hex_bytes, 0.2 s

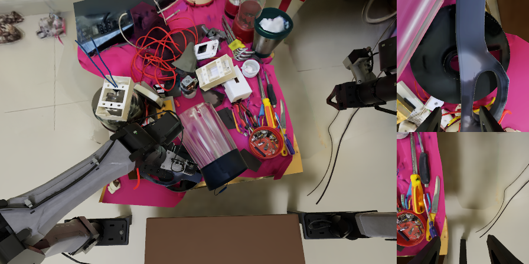R 421 542 265, -3 96 29, 99 0 11, 59. L -100 646 94, 11 99 -3, -32 0 -95, 47. Camera 730, 1 96 29, 100 -1 0

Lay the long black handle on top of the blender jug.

8008008008008008005A27FC8038038008008007AD
